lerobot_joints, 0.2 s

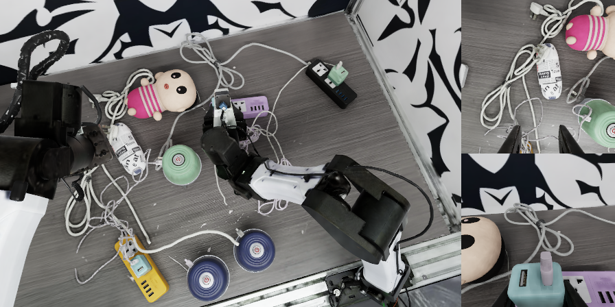R joints 38 123 65 34 44 16, 486 -79 84, 94 -14 -30, -14 -99 1, 42. L joints -20 102 104 -69 -12 -26, 396 202 224, 41 8 -91, 16 -99 -1, 36. Camera 147 -4 772, 30 -9 -95, -26 -96 1
{"right_j1.pos": 38.0, "right_j2.pos": 123.0, "right_j3.pos": 64.6, "right_j4.pos": 34.0, "right_j5.pos": 43.7, "right_j6.pos": 15.9, "right_grip.pos": 47, "left_j1.pos": -19.7, "left_j2.pos": 102.0, "left_j3.pos": 103.7, "left_j4.pos": -69.0, "left_j5.pos": -11.7, "left_j6.pos": -25.7, "left_grip.pos": 41}

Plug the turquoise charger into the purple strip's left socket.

{"right_j1.pos": 36.8, "right_j2.pos": 124.5, "right_j3.pos": 65.2, "right_j4.pos": 36.4, "right_j5.pos": 41.4, "right_j6.pos": 16.7, "right_grip.pos": 0, "left_j1.pos": -19.7, "left_j2.pos": 102.0, "left_j3.pos": 103.7, "left_j4.pos": -69.0, "left_j5.pos": -11.7, "left_j6.pos": -25.7, "left_grip.pos": 40}
